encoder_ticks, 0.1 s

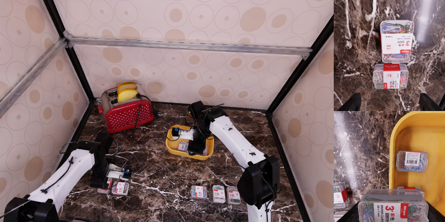R joints 29 122 116 -76 -10 -55, 371 -68 138, 3 21 -98, 99 -11 0, 68. L joints -5 78 54 -67 -1 86, 207 290 92, -3 1 -100, -100 0 3, 74. Camera -44 24 859, 65 4 -76, 8 -100 2
2378,3436,3364,1179,1936,1426,68,1986,2941,2664,1283,2036,3022,74

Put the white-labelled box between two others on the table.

2462,3295,3144,1281,1947,1492,26,1986,2941,2664,1282,2036,3022,75
